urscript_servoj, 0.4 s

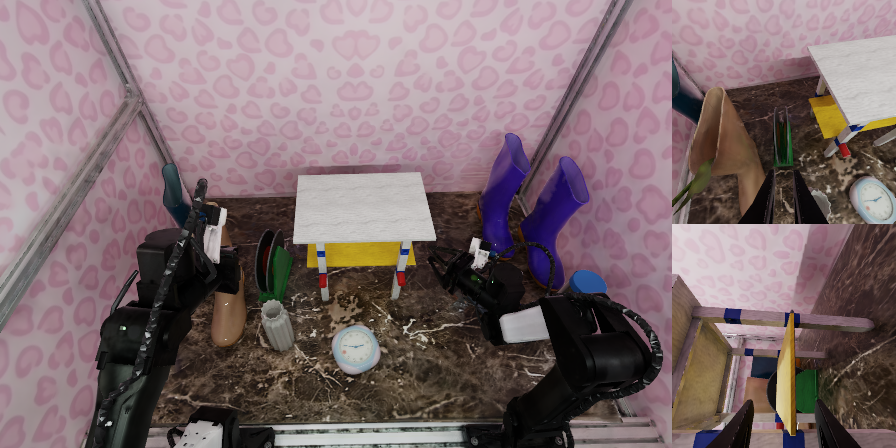R joints 4 95 23 68 -36 83, 379 -177 160, 76 64 -6, 1 -10 -100, 46. L joints -7 50 71 -51 4 2, 264 258 355, 84 -17 -51, -20 -98 0, 15. Camera -119 55 892, 64 1 -77, -1 -100 -2
servoj([0.0768, 1.6525, 0.4054, 1.1918, -0.6222, 1.4435]) # right
rq_move(129) # right
servoj([-0.1197, 0.8742, 1.2456, -0.8968, 0.0658, 0.0369]) # left
rq_move(214) # left

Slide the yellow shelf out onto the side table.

servoj([0.0993, 1.8299, 0.4047, 1.4366, -0.6881, 1.5623]) # right
rq_move(134) # right
servoj([-0.1897, 0.7739, 1.3509, -0.9169, 0.0117, 0.0092]) # left
rq_move(213) # left
